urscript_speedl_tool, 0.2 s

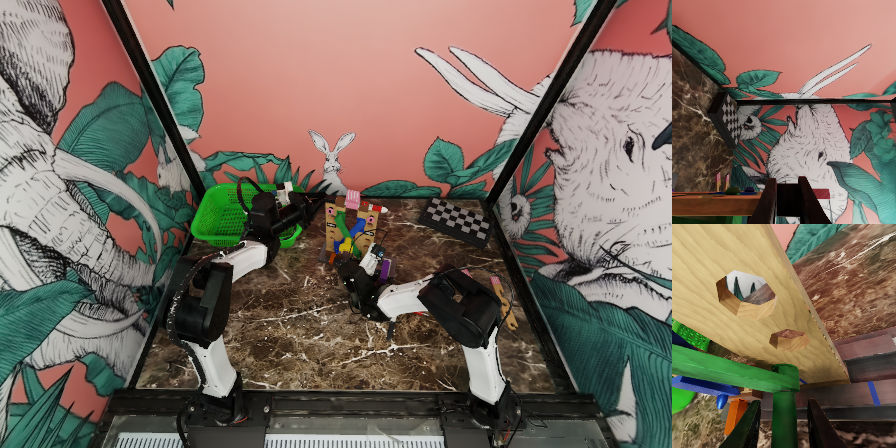R 72 809 524, -2 40 92, 84 51 -20, 33. L -34 603 601, 78 -1 63, 0 -100 -1, 16. Camera 879, 1 77 64, 100 -1 0

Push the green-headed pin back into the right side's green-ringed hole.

speedl(in_tool([0.000, 0.000, 0.000, 0.00, 0.00, 0.00]), a=5) # right
rq_move(182) # right
speedl(in_tool([0.000, 0.000, 0.000, 0.00, 0.00, 0.00]), a=5) # left
rq_move(218) # left
